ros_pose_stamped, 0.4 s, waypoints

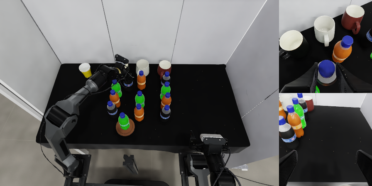R 96 -319 199, 88 -5 -48, -3 -100 5, 99. L 446 37 191, 57 -34 -75, -51 -86 -1, 29. Camera -126 -47 912, 52 2 -85, 0 -100 -2
right_pose: {position: {x: 0.0963, y: -0.3192, z: 0.1990}, orientation: {x: 0.860, y: -0.001, z: 0.509, w: 0.030}}
right_gripper: {position: 0.0986}
left_pose: {position: {x: 0.4464, y: 0.0368, z: 0.1914}, orientation: {x: 0.902, y: -0.251, z: 0.341, w: 0.092}}
left_gripper: {position: 0.0285}

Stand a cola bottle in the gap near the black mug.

right_pose: {position: {x: 0.0964, y: -0.3192, z: 0.1990}, orientation: {x: 0.860, y: -0.001, z: 0.509, w: 0.030}}
left_pose: {position: {x: 0.4925, y: 0.1061, z: 0.1760}, orientation: {x: 0.910, y: -0.178, z: 0.368, w: 0.069}}
left_gripper: {position: 0.0116}
